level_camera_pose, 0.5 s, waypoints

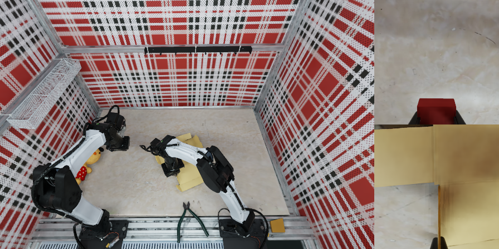R -66 829 354, 11 99 -11, 91 -5 42, 2. L -334 740 460, -2 96 27, 100 2 2, 30. Camera 875, -1 77 64, 100 1 0
R484707338511599489591495542002 L417685365498596527600502502030

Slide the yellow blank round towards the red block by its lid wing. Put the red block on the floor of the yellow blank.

R471710335504598482598499518000 L417689365499597525600501501000
